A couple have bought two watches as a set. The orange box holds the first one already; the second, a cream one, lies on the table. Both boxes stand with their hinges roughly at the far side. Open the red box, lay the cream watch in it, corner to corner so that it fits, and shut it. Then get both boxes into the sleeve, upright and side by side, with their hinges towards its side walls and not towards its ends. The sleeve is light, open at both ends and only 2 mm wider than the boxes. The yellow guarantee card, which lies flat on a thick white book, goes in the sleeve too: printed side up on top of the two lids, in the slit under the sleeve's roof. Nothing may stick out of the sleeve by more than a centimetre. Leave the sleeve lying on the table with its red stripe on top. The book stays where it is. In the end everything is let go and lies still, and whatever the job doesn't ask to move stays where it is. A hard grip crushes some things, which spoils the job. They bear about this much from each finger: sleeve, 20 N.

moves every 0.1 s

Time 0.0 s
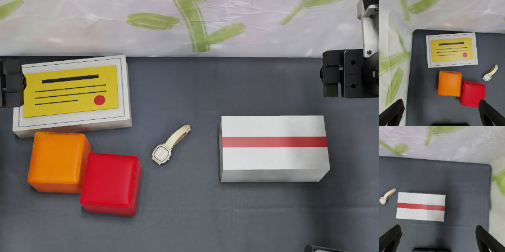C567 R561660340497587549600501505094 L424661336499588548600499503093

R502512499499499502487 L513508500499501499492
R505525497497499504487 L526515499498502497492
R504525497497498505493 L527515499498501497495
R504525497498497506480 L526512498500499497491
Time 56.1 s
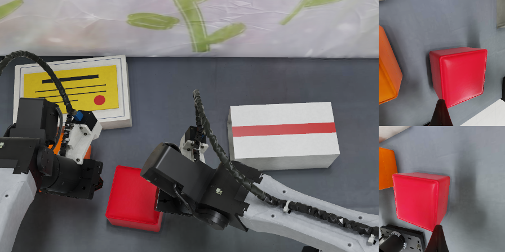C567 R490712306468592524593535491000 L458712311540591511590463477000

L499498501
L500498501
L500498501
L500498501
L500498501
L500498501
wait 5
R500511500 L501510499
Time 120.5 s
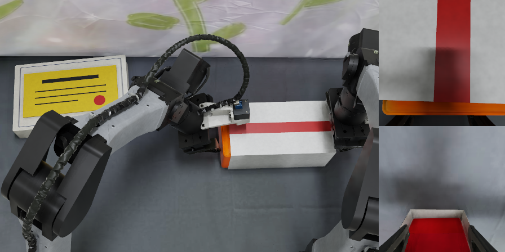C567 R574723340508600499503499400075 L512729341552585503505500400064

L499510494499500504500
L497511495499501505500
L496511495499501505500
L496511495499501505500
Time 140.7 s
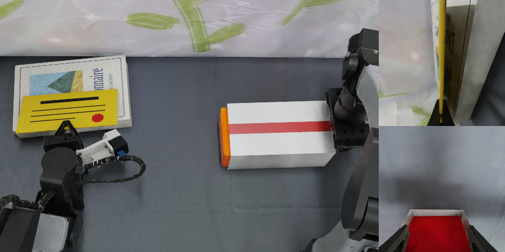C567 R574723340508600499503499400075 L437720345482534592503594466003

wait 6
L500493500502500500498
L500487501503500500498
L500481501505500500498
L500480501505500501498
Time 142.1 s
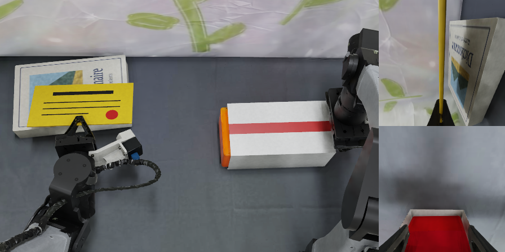C567 R574723340508600499503499400075 L447711343488525596500597474003

L523489486504493500498
L522491486505491500498
L523492485506490499498
L522494486506490499498
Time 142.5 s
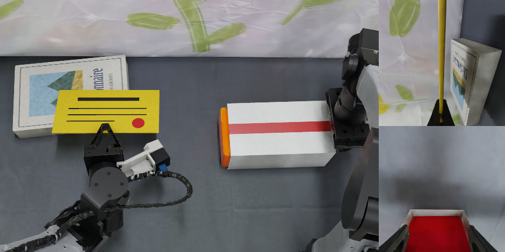C567 R574723340508600499503499400075 L458709339489522597497597477003

L522497486507490498498
L523497486509490497498
L520498488510490496498
L522499488510491495498
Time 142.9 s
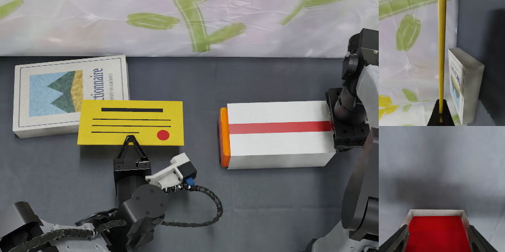C567 R574723340508600499503499400075 L471712334487519597493598480003

L523500489511491493498
L518499491510492493498
L517502492509492493498
L514501494508492494498
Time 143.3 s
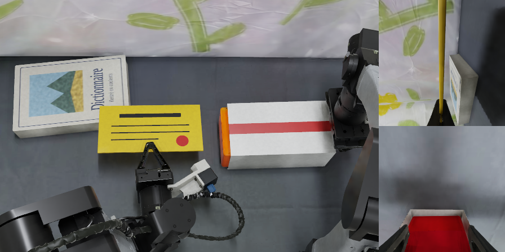C567 R574723340508600499503499400075 L480714331485512598495599487003

L510502496507493495498
L509503496506495496498
L506504497505495497498
L507504497504496498498
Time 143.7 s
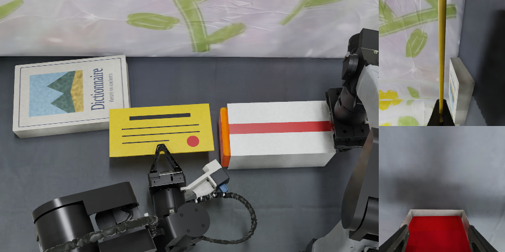C567 R574723340508600499503499400075 L485715331483508598498600491003

L505503497503497498498
L502503497503497499498
L501505497502497500498
L503506497502497501498
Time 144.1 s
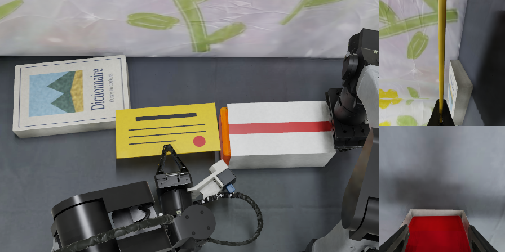C567 R574723340508600499503499400075 L487716331483506598500600494003

L503505497502497501498
L503506497502497501498
L501506497502497502498
L499505497501498502498
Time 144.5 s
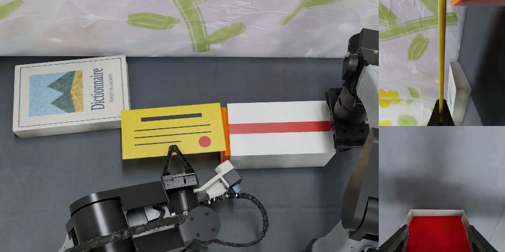C567 R574723340508600499503499400075 L490717331482505598500600495003

L497503497
L495502497
L495502497
L495502497
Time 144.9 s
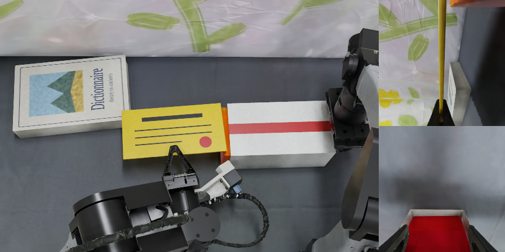C567 R574723340508600499503499400075 L490717331482504598500600496003

L495503497
L496503497
L496503498
L496504499
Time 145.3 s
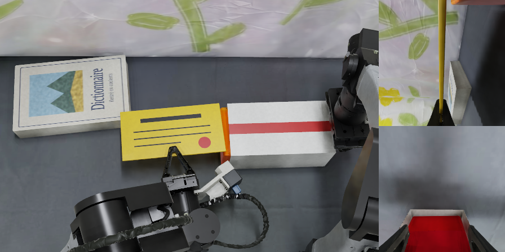C567 R574723340508600499503499400075 L490717331481504598500600496003

L497503499
L499502500
hold
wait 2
L503502500501500499498
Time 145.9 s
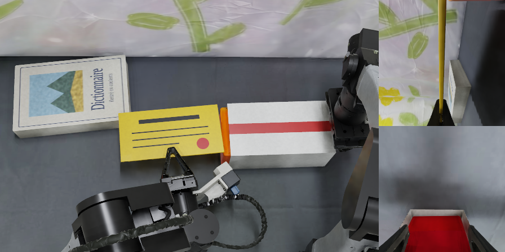C567 R574723340508600499503499400075 L489717330481504598499600496003

L505503499
L507503499
L508501499502500497498
L509503500
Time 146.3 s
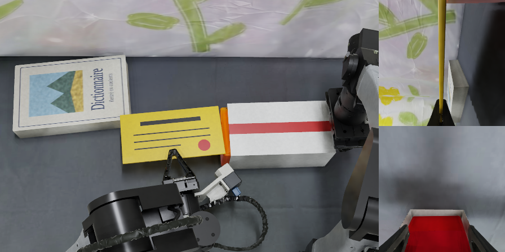C567 R574723340508600499503499400075 L490719330480503598499600497003

L507504500
L509503501
L511503501
L511502501
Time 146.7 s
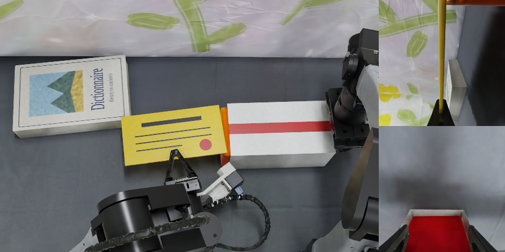C567 R574723340508600499503499400075 L491720330478502598501600498003

L509502500
L508502499500503502498
L507502498499503502498
L508502497499503502498
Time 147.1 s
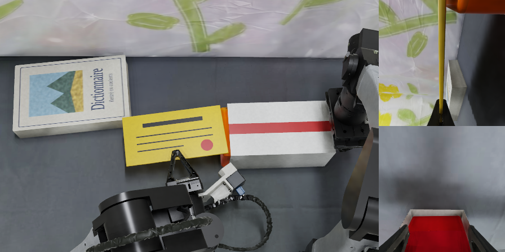C567 R574723340508600499503499400075 L491720330478502598501600498003

L508502497499503502498
L507502498499503502498
L507502499499503502498
L509502501499503502498
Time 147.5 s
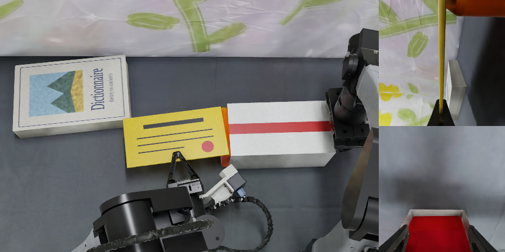C567 R574723340508600499503499400075 L492719329478502598501600498003

L512502502499504502498
L514502502499505502498
L515502503499505502498
L515502503499505502498
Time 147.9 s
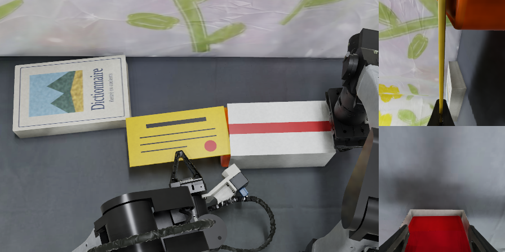C567 R574723340508600499503499400075 L493719329479502598501600499003

L516502503499506502498
L516502503499506502498
L517501503499506502498
L517501504499507502498
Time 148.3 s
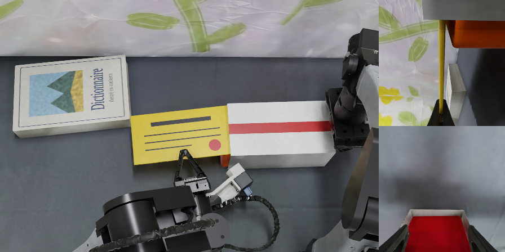C567 R574723340508600499503499400075 L495719330480502598501600498003

L518502504499507502498
L518502503499506501498
L519502503499506501498
L520502503499506502498
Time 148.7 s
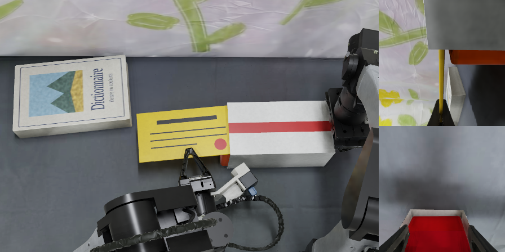C567 R574723340508600499503499400075 L498719331482502598501600498003

L518502502499506502498
L515502502499505502498
L515502501499504502498
L516502501499503502498
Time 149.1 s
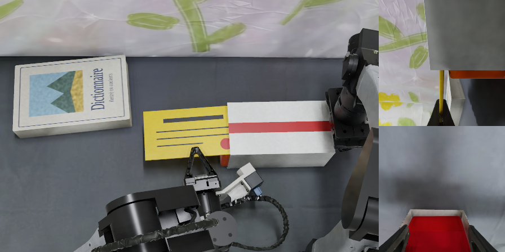C567 R574723340508600499503499400075 L501719331484502599501600498003

L516502501499503502498
L515502501500503502498
L514503501500503502498
L514502500499503501498
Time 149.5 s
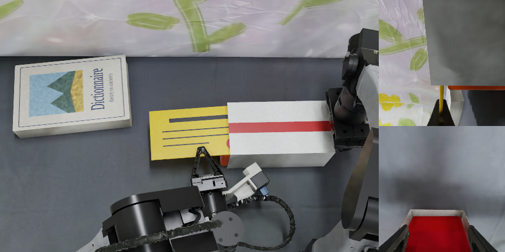C567 R574723340508600499503499400075 L504719331484501599501600499003

L515502501499503502498
L517502501499504502498
L518501501499504502498
L517502501499504502498
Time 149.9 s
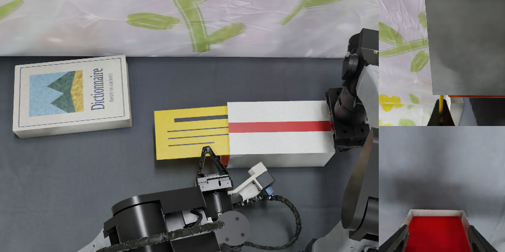C567 R574723340508600499503499400075 L507719332484501599501600499003

L516502500499503502498
L515503500499503502498
L512503500499503502498
L509503500499503501498
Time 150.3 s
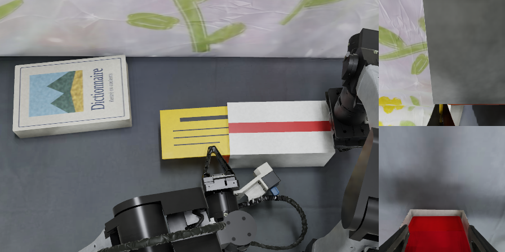C567 R574723340508600499503499400075 L509719332485502599501600498003

L507503500499503501498
L507503500499503501498
L507502500499503502498
L507502500499503502498
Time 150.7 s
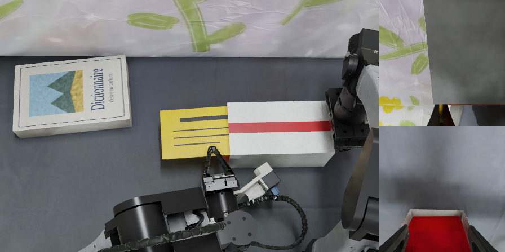C567 R574723340508600499503499400075 L509719332485502599501600498003

L507502500499503502498
L506502500499503502498
L506502500499503502498
L506502500499503502498
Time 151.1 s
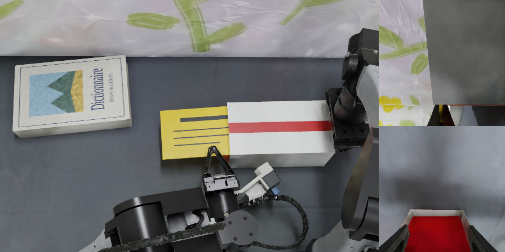C567 R574723340508600499503499400075 L509719332484502599501600499003

L506502500499503502498
L506502500499503502498
L505502500499503502498
L505502500499503502498
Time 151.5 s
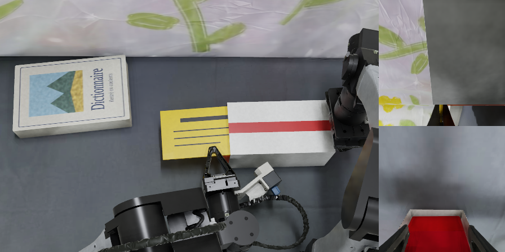C567 R574723340508600499503499400075 L509719332484502599501600499003

L505502500499503502498
L505502500499503502530
L505502500499503502530
L504501500500502501519
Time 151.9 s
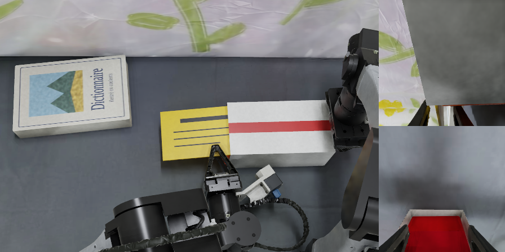C567 R574723340508600499503499400075 L510721331487503599498600497031

L501498501
L500497501
L500497501
L497498496498501497500
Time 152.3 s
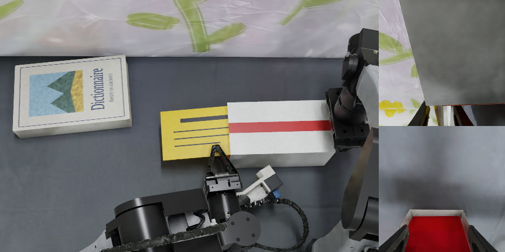C567 R574723340508600499503499400075 L511721331487503599497600497031

L494498490496501496500
L490498484493502496500
L486497479492501496500
L480500484489501498500
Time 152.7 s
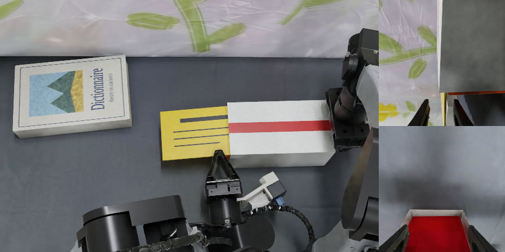C567 R574723340508600499503499400075 L512718327493510599505599491031

L475504490486500501500
L472502495482501501500
L471499497479502499500
L470495498477503497506
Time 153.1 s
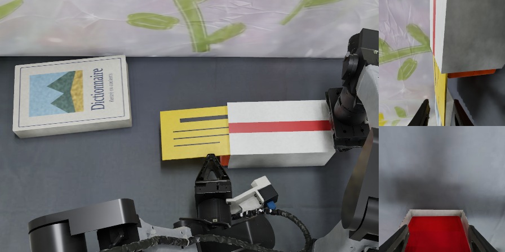C567 R574723340508600499503499400075 L508718325497524597507597476031

L469496498476504497506
L468499496474505499506
L468502494473506500500
L470503493473506500505
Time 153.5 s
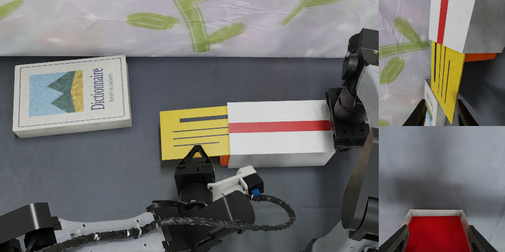C567 R574723340508600499503499400075 L502712326507549587514586451040

L470503491472507500500
L471505492472507500500
L474503493472508500500
L477502495473510499505
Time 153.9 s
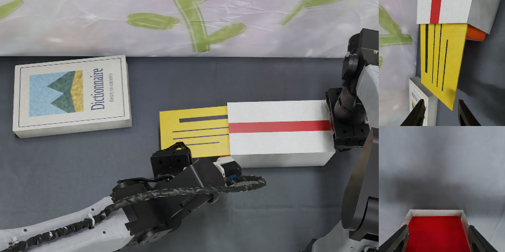C567 R574723340508600499503499400075 L494712326514569571516569429043

L479501496473511498505
L479504498473511497500
L481506500473512496500
L482509503473513495500
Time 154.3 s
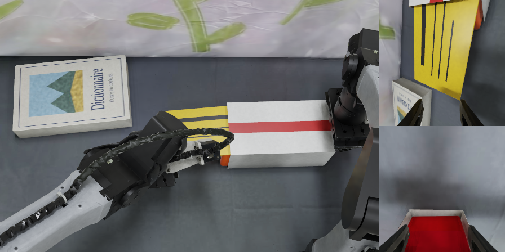C567 R574723340508600499503499400075 L487712330522583551516548414047

L483514505473514495500
L483517505472514495505
L484516504472514494505
L485514504473514493505
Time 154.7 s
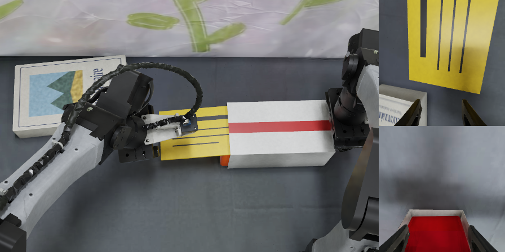C567 R574723340508600499503499400075 L481717336529591529513526404051

L486513503473514492500
L496522496478513494500
L505529490482511495500
L517523483488508497500
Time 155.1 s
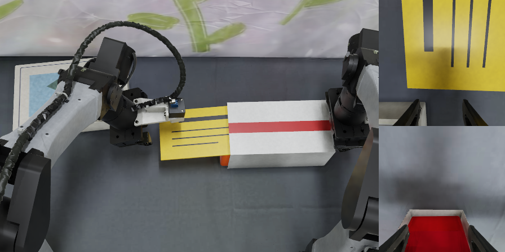C567 R574723340508600499503499400075 L478725341537593505506503400053

L524512486493505498500
L529502490497503498500
L530499495
L531500497498499498500
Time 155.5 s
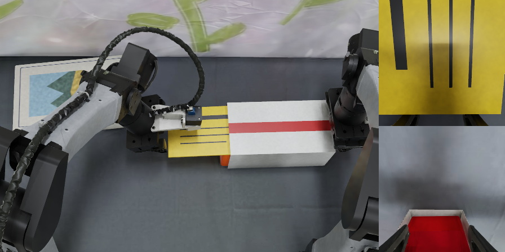C567 R574723340508600499503499400075 L487727339538592501501501400053

L531500496497499498500
L533498496497498493500
L536496497497498488500
L538495497497498485500
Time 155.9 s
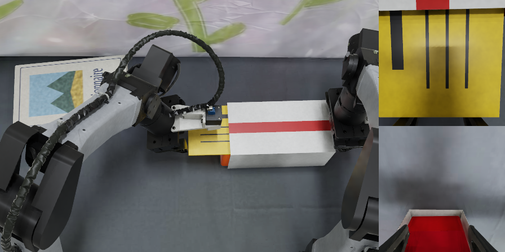C567 R574723340508600499503499400075 L497727339544590501501501400053

L540495497497499483500
L529496496497499487500
L525498496497499491500
L523499495497499494500
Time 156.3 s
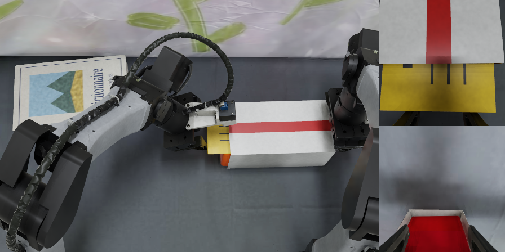C567 R574723340508600499503499400075 L506725340554584502501502400053

L517501494496499497500
L517500495497499498500
L515498498
L515497499
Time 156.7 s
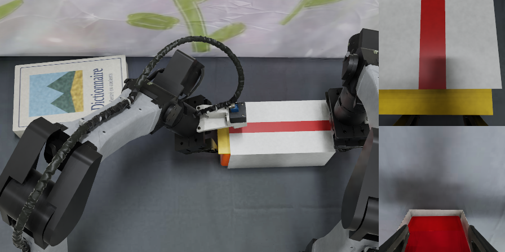C567 R574723340508600499503499400075 L512726339556583501501500400053

L514498499
L511499498
L511499498
L512499497
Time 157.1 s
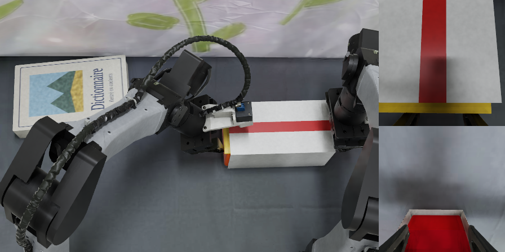C567 R574723340508600499503499400075 L514726339556583501503499400053

L513499497
L513500496
L511500497
L509500497
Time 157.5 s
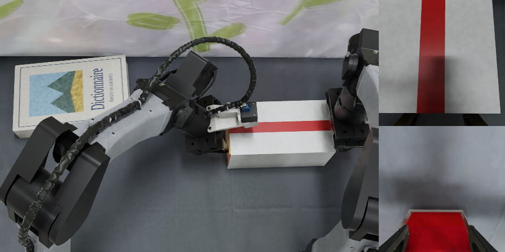C567 R574723340508600499503499400075 L516725338556583501503499400053

L507500498
L507500498
L506500498
L506500498
L506500498
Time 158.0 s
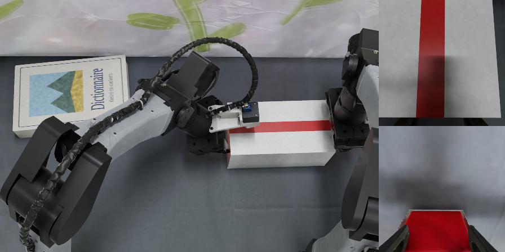C567 R574723340508600499503499400075 L517726338556583501503499400053

L504499498
L503499498
L502499498
L502499498
L502499498
L502499498
L502499499
L502499499
L502499499
L502499499
hold
R509496500 L492499499
R517491500 L483500499
R519477500 L476494499
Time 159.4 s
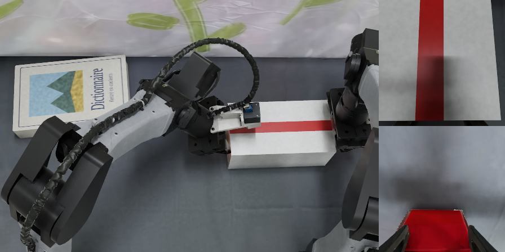C567 R574723340508600499504499400075 L518726338556583501503499400053

R519463502 L469487499
R515465502 L468485500
R513460499 L466471500
R513455495 L464463497500499503500
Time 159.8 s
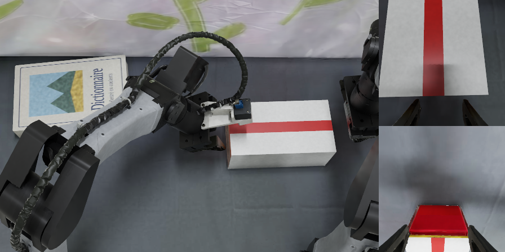C567 R578714342507600500505500400075 L515722338559580500501500400053

R512462495 L466465496499499504500
R509476495 L470468498499498504500
R505491492 L474477497499498505500
R505494494 L475486495498498505500
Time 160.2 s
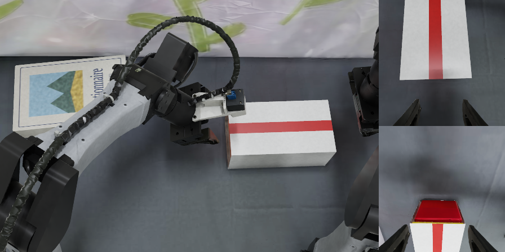C567 R579706341506600499505498400075 L511712338560580499500499400053

R506494497 L476488497498498505500
R507494499 L476486499499498504500
R507494500 L477484500500498504500
R506494501 L478484500501497504500
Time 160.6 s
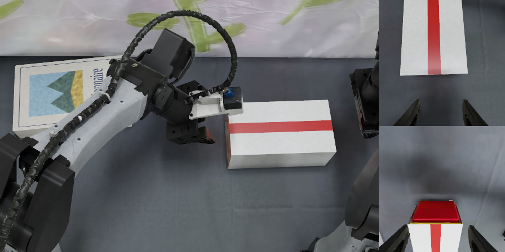C567 R580706340506600498504498400075 L509710338559581498499498400053

R504494502 L479486499501497504500
R503495501 L480488499501497504500
R502497500 L480491500501497504500
R501499500 L481492501501497504500
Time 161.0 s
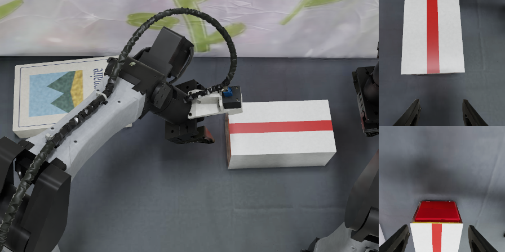C567 R581705341508600499504499400075 L508709337559581498499498400053

L481493501501497503500
L481493502501497503500
L484494502501498503500
L489498500500499503500
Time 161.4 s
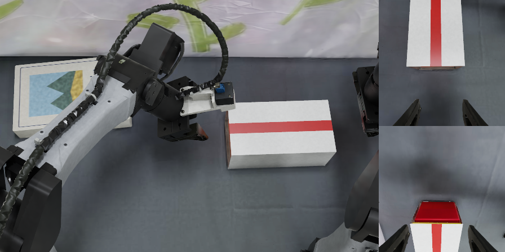C567 R581705341508600499504499400075 L505706338559581499501498400053

L494502499500499503500
L497503500
L498502501
hold
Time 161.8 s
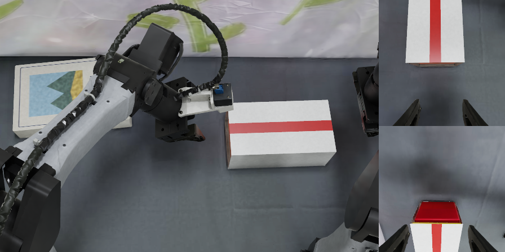C567 R581705341508600499504499400075 L504706337557582499501498400053

hold
hold
hold
hold
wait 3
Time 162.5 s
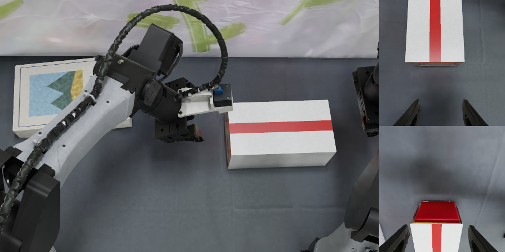C567 R581705341508600499504499400075 L504707337556583500502499400053

hold
hold
hold
hold
